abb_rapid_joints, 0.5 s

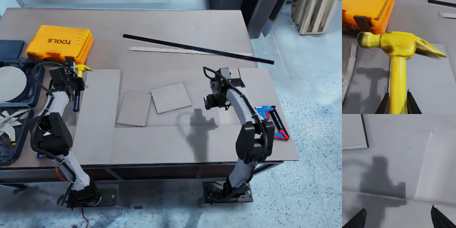R joints 6 108 92 -61 0 -4, 405 -270 134, 23 3 -97, 17 -99 1, 82. L joints 15 119 91 -12 12 9, 564 433 143, 78 1 -62, 2 -100 0, 21. Camera -88 -24 985, 46 -3 -89, -3 -100 1
T_ROB_R: MoveAbsJ [5.6,107.9,91.9,-61.5,0.1,-4.0], vmax, fine, tool0;
T_ROB_R: g_MoveTo 81.7;
T_ROB_L: MoveAbsJ [15.4,119.0,90.7,-11.8,11.6,9.0], vmax, fine, tool0;
T_ROB_L: g_MoveTo 21.3;

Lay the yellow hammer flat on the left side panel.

T_ROB_R: MoveAbsJ [15.1,110.3,94.0,-58.2,4.3,4.3], vmax, fine, tool0;
T_ROB_R: g_MoveTo 82.4;
T_ROB_L: MoveAbsJ [11.0,112.4,74.6,-4.7,8.6,7.0], vmax, fine, tool0;
T_ROB_L: g_MoveTo 0.0;
